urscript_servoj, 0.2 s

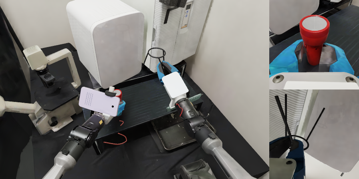R joints -2 48 -28 -3 -16 -59, 382 -304 369, 100 -7 5, 8 94 -33, 5. L joints -41 88 -70 2 14 134, 393 -95 206, 67 -63 -40, -68 -73 0, 26. Camera -121 37 839, 63 -27 -73, -39 -92 0
servoj([-0.0424, 0.8294, -0.4947, -0.0515, -0.2863, -1.0297]) # right
rq_move(246) # right
servoj([-0.7205, 1.5338, -1.2155, 0.0323, 0.2451, 2.3304]) # left
rq_move(205) # left

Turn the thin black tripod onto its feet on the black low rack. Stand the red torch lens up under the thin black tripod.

rq_move(255) # right
servoj([-0.7205, 1.5338, -1.2160, 0.0323, 0.2463, 2.3304]) # left
rq_move(255) # left
